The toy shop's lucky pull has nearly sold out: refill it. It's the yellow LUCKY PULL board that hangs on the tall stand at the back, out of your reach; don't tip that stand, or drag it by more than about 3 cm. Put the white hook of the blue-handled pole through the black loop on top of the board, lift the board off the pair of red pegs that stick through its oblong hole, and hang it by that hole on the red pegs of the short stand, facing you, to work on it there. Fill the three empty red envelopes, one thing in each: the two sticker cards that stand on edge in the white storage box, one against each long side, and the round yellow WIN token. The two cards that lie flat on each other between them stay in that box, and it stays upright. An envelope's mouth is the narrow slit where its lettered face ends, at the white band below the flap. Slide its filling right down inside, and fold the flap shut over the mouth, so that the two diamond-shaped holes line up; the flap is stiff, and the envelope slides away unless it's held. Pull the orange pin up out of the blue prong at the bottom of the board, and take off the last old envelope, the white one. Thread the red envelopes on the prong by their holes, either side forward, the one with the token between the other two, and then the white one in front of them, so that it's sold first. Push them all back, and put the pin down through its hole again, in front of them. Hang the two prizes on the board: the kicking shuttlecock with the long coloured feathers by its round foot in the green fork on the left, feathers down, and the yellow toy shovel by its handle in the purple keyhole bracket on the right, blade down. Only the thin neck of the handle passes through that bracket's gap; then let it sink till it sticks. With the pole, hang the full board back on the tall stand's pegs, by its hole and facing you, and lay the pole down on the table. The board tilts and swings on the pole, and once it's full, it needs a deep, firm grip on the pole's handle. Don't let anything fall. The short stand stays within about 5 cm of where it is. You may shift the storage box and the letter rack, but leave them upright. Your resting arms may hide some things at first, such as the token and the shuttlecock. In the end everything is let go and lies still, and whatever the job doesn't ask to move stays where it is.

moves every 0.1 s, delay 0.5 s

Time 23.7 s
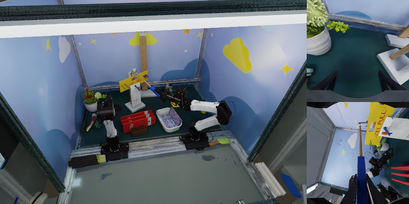C539 R503678503410484540491598518018 L412743534482546587596489526094

R505482501502501507490
R505483501502501507490
R505483501502501507490
R505485501502501506490
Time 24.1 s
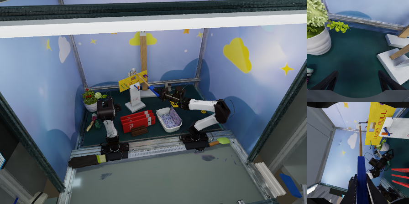C539 R501678505410484539490598518018 L412743534482546587596489526094

R504489500501501504490
R503494500
R502497500
hold
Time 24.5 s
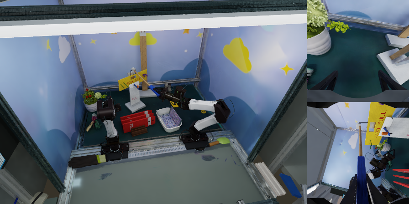C539 R501676505410482539488598518018 L412743534482546587596489526094

hold
hold
hold
R499502500
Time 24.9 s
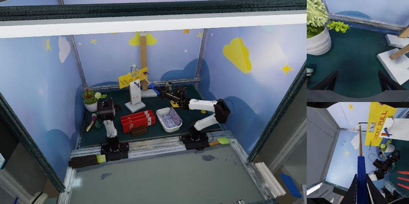C539 R502673505411477539484597520018 L412743534482546587596489526094

R499502501
R499502501
R499502500
R499502500
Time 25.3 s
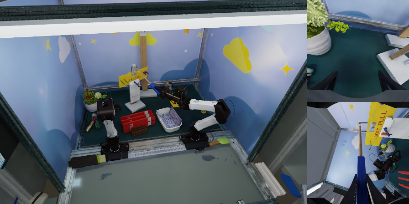C539 R502673505411477539483597520018 L412743534482546587596489526094

R499502500
R500503501
R500503501
R499503500
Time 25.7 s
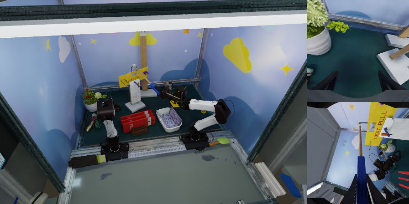C539 R502673505411477539483597520018 L412743534482546587596489526094

R499502500
R499502500
R500502501
hold
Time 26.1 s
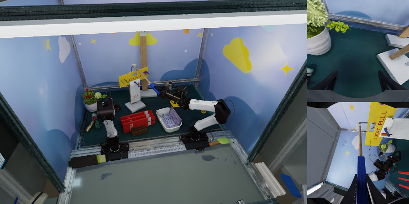C539 R502673505411477540483597520018 L412743534482546587596489526094

hold
hold
hold
hold
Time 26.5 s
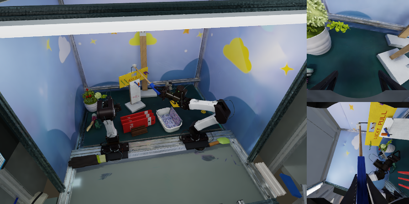C539 R502673505411477540484597520018 L412743534482546587596489526094

R498498501
R497495503500500499490
R495490506
R495486507501500500490
R493491510
R491497511
R490502512
R490501512
R492497510503499503490
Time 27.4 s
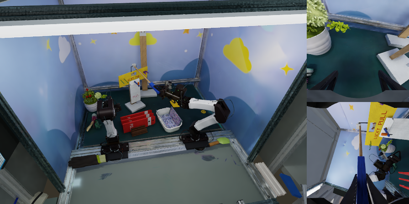C539 R501671506411477540484597519018 L412743534482546587596489526094

R493493509504499504490
R494493508504499505490
R494494508503499505490
R496497506503499505490
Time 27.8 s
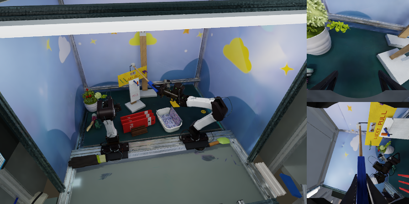C539 R499671510411480541487597518018 L412743534482546587596489526094

R498499504503499504490
R500502501502499504490
R501506499502499504490
R501512499501500503490
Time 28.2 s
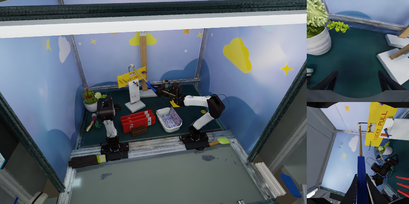C539 R495674514411481541488598518018 L412743534482546587596489526094

R501518499
R501520499
R501519499
R500517499
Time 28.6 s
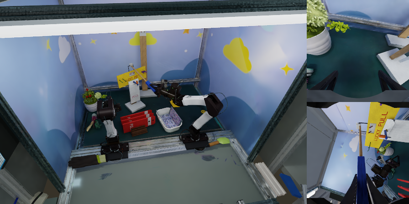C539 R494675516411479540486597520018 L412743534482546587596489526094

R500513499
R500514499
R500516499
R500518499
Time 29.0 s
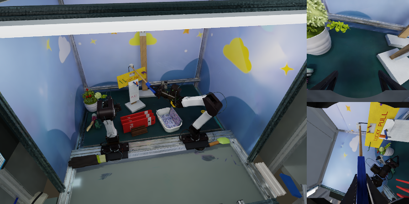C539 R494678516411477540485597521018 L412743534482546587596489526094

R500520499498499498490
R500518500498499498490
R499516499498499498490
R499516500497499498490
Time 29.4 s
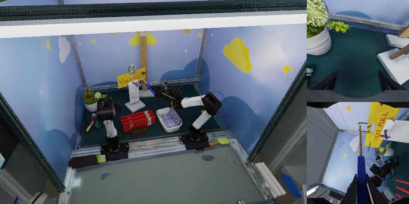C539 R495679516412476540483596522018 L412743534482546587596489526094

R500516500497500498490
R500516500497500498490
R500516500497500497490
R499513500497499498490
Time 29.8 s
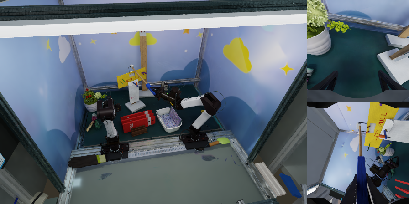C539 R495681516412475540482596522018 L412743534482546587596489526094

R499509500
R499507500
R499504500
R500501500
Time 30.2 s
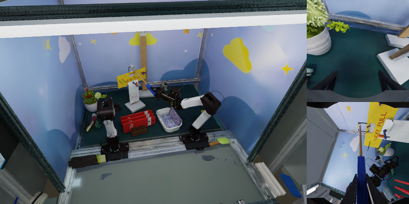C539 R495681515412475540482596522018 L412743534482546587596489526094

hold
hold
hold
hold
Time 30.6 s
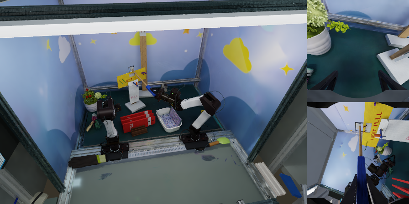C539 R495684516411477540484597520018 L412743534482546587596489526094

hold
hold
R502499498
R505499496
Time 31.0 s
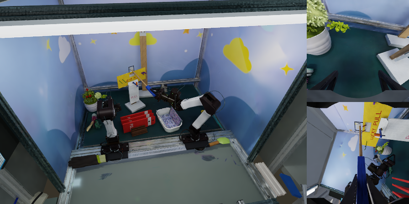C539 R495685515411477540484597520018 L412743534482546587596489526094

R506501494
R508502491500501498490
R508503490
R507504490499501497490
R508504490499501496490
R508504489498501496490
R511502486499502496490
R511502485499502497490
